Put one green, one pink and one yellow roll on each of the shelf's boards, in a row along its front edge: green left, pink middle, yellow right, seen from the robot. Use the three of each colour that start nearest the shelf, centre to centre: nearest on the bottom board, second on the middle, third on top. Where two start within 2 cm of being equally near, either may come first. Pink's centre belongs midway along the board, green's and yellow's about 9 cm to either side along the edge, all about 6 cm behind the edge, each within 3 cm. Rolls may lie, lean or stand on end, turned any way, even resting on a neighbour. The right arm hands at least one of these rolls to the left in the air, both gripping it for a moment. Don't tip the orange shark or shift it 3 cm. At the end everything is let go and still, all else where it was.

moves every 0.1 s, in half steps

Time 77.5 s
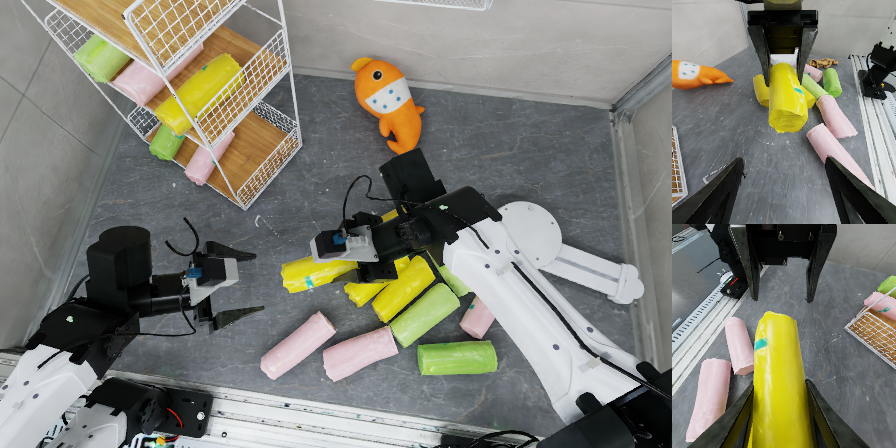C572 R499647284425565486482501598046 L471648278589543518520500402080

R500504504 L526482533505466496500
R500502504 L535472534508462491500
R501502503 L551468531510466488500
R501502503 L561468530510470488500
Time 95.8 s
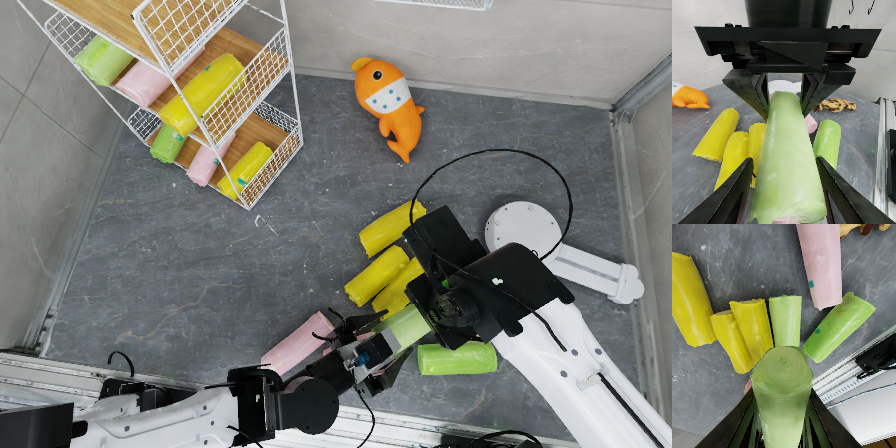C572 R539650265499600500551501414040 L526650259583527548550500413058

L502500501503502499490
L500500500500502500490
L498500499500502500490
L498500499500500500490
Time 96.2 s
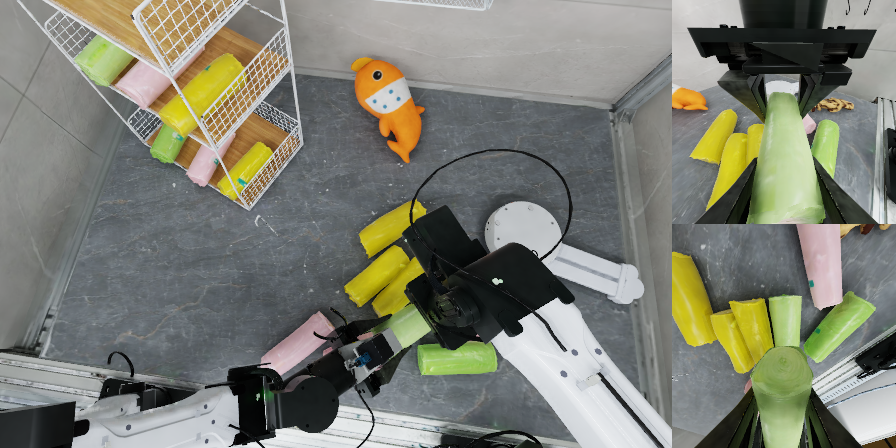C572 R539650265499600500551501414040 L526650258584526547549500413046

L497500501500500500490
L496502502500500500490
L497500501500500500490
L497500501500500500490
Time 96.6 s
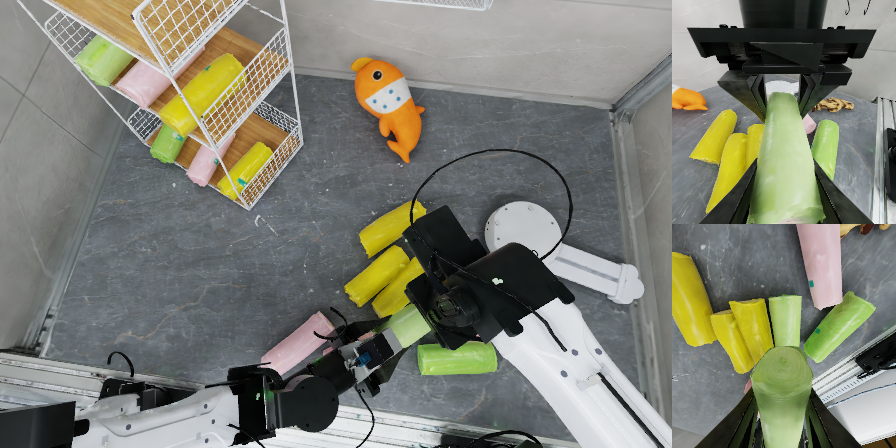C572 R539650265499600500551501414040 L526650259584527547549500413042

L497500501500500500495
R500500500500500500540 L497502501500500500495
R500500500500500500540 L497502501500500500495
R500500500500500500525 L497500501500500500507
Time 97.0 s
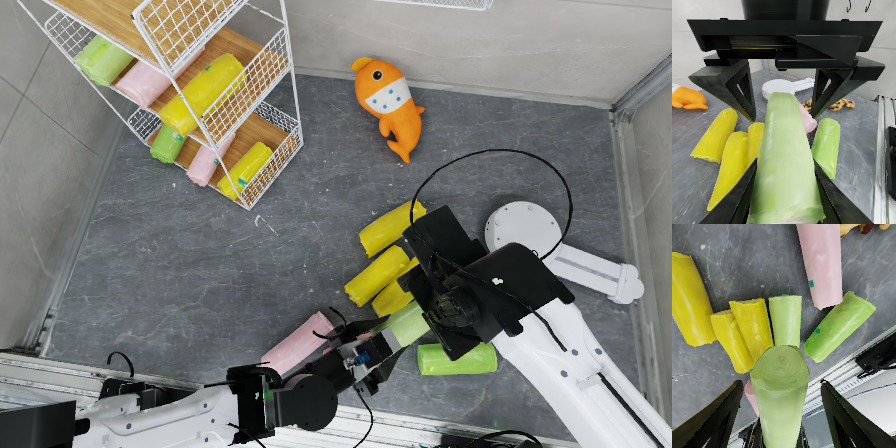C572 R539650265499600500551501414078 L526651259584527547549500413042

L501496498
L503494499
L503494499
R514482490493498496500 L503494499
R526466479488496492500 L503494499
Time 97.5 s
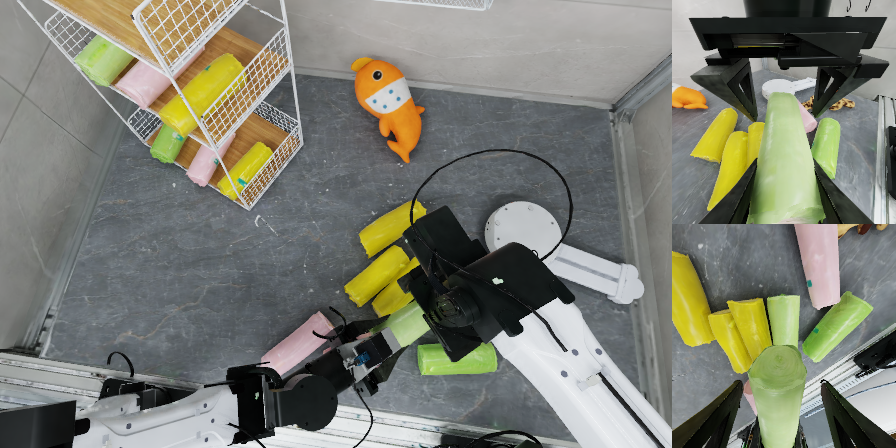C572 R540649264499600498551499414078 L526651259584527547549500413042

R529440492492494495500 L503496499
R528424511499494497500 L503494499
R533432531508486495500 L483500496501500503500
R538450537510480492500 L467506493499500509500
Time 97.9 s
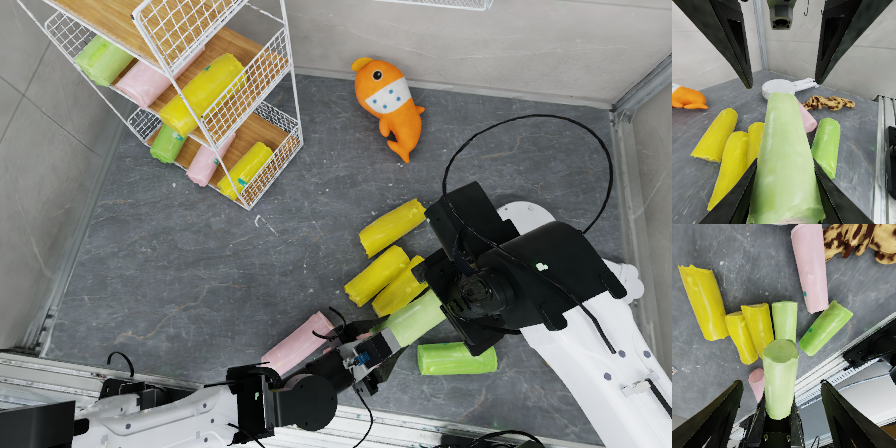C572 R543638268499600500553501415078 L525650259584527547549500413042

R550482551518466483500 L442506494497500515500
R561504568527456477500 L427510495497502519500
R575526572530446472500 L413504506496504524500
R585536571531440470500 L404502516494506527500
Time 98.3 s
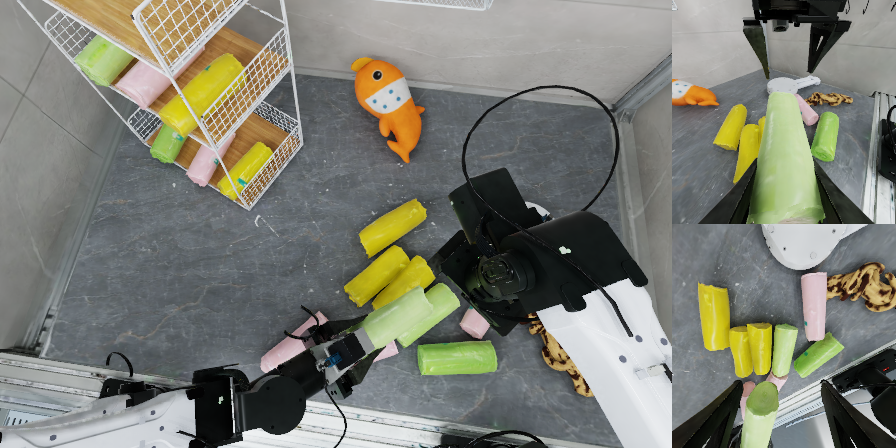C572 R553641274507600506568500427078 L515646259583530546548501412042

R584520554529438474500 L397488526492506528500
R577496543529438478500 L396480525488508526500
R566466531525440483500 L395468530488508523500
R558450521521442485500 L399454535486508517500
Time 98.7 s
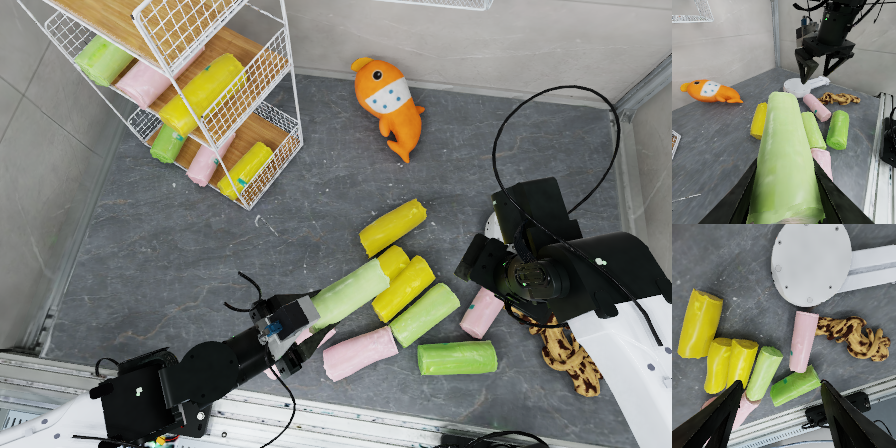C572 R565643277512598516585498448078 L497635268581533548551501414042

R549432520520446487500 L404428538488502511500
R542422520521452490500 L405414536491500506500
R534420524523468494500 L405414529492496505500
R527428525524482496500 L402416527492492505500
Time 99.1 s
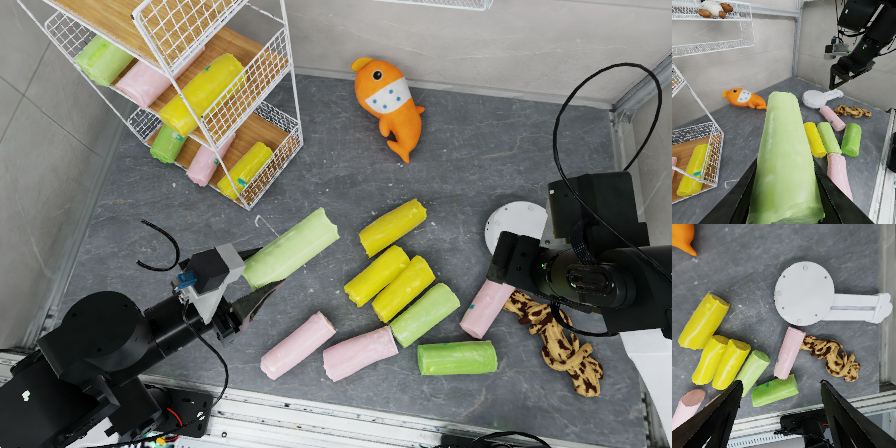C572 R572636279512596524593498463078 L482618278578531555558499418042

R515450517519490500500 L403420518491488503500
R504466512513494501500 L405418515491486503500
R499474509512496500500 L406418509492484502500
R498474511512496500500 L407418504493482500500
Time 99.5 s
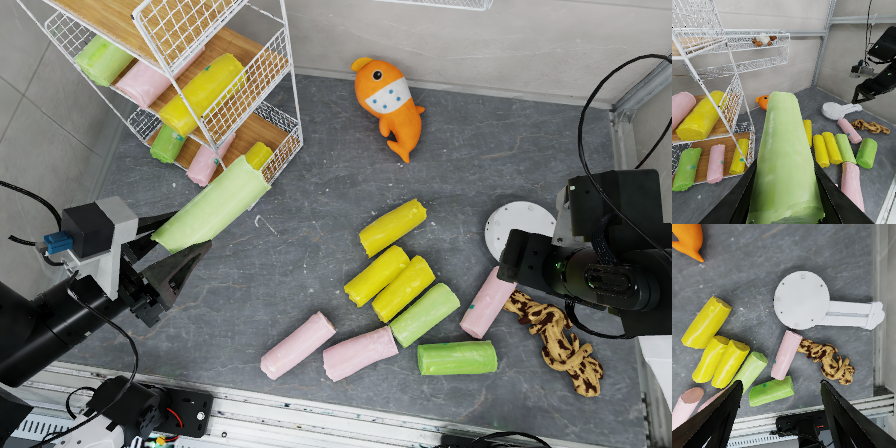C572 R574633280511596527594498466078 L461597286567527569572499431042

R498474511512498500500 L413418501497482498500
R498474511513498501500 L424424503497484498500
R498478511512500500500 L432434513497488498500
R499484509509500501500 L435440523497492498500
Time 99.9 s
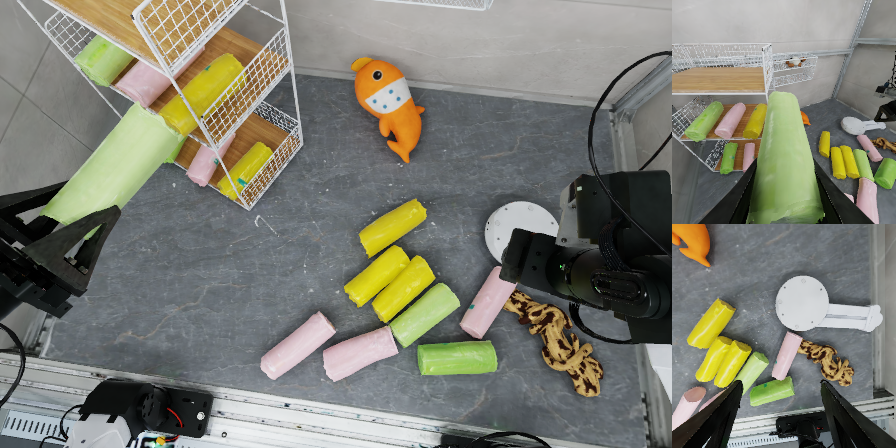C572 R574631280511595529594499467078 L446583288556523580582501443042

R501490510506500502500 L427440543498492499500
R499498509 L423434557501492498500
R498500506 L417436584503494499500
R500502504 L415442602503496499500
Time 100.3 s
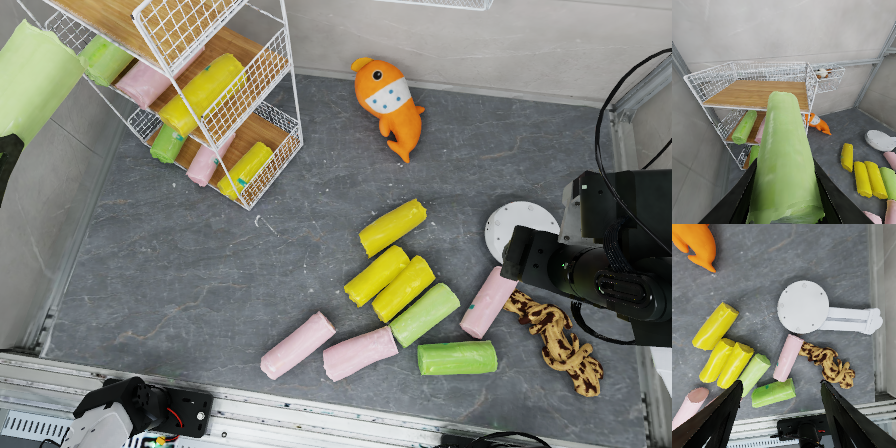C572 R574629281510594532594501467078 L429570299544521587589503454042

L421458618
L426468629
L434482636499508497500
L443480632502510497500
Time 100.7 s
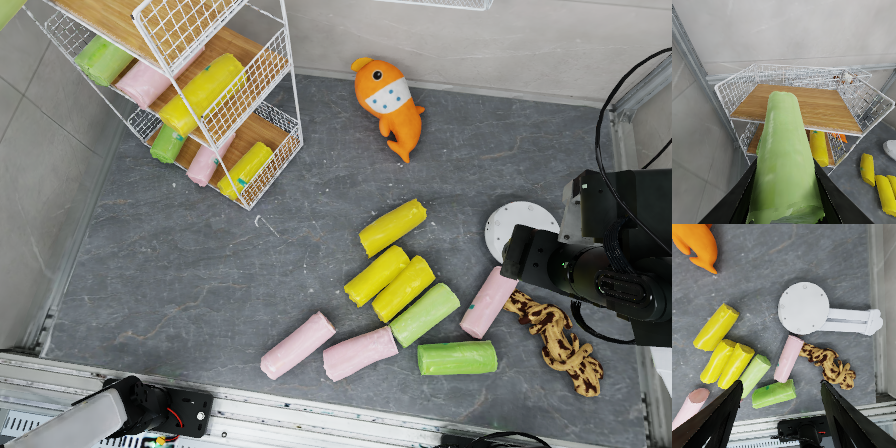C572 R573629281510594532594501467078 L414567323542524587590499457042

L453478624504508498500
L461482620504506498500
L480488608504504500500
L497494600504502500500
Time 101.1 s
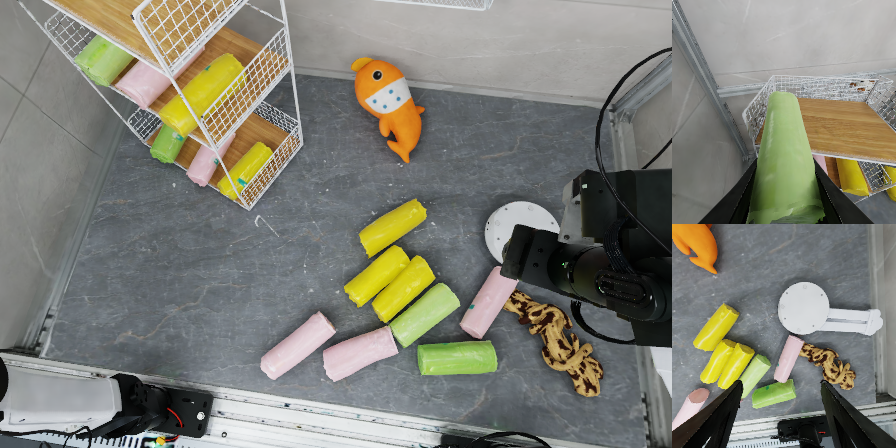C572 R573629281510594532594501467078 L405564346543521588589502455042

L521506590504500500500
L538516584504500498500
L538526570
L531528563502500497500
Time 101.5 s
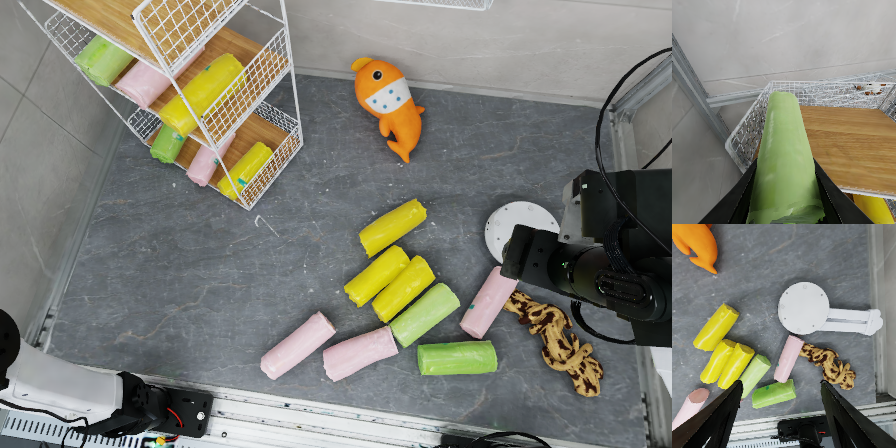C572 R573629281510594532594501467078 L410565356545520587589503454042

L520536554
L515544548498500496500
L516552539493502496500
L515554531490502493500
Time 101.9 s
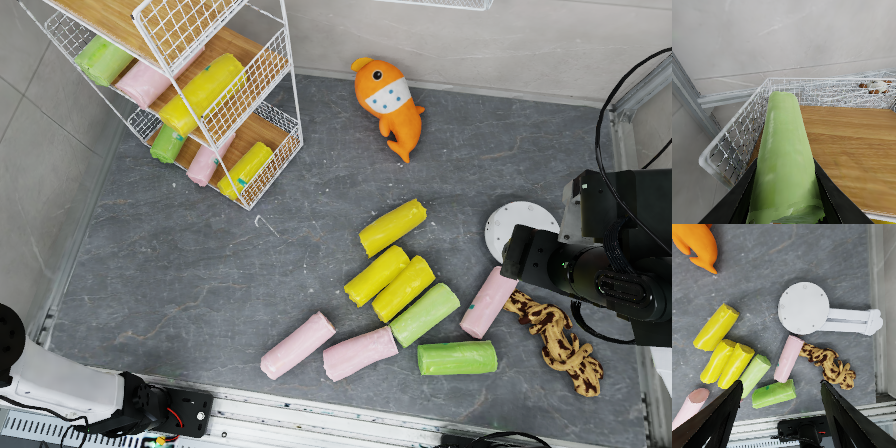C572 R573629281510594532594501467078 L413569361545519587588504453042

L511542524492502495500
L509530520493502496500
L507518514
L506516513
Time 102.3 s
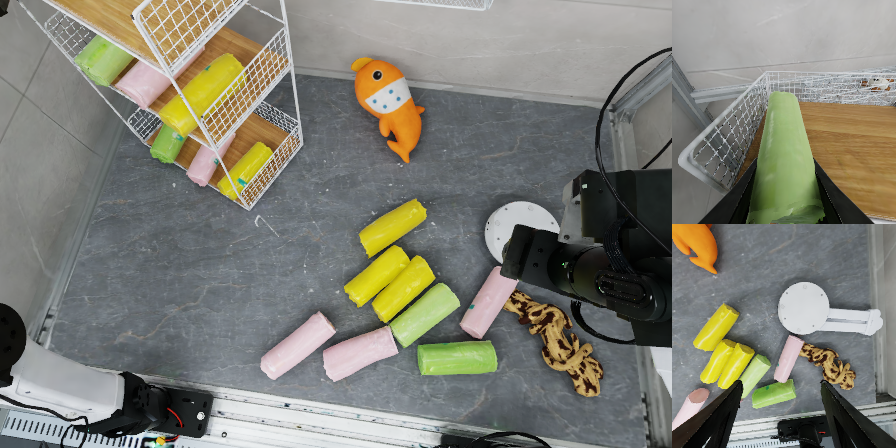C572 R573629281510594532594501467078 L413573362546521586588502453042

L506516513
L506516513
L506516513
L506512509
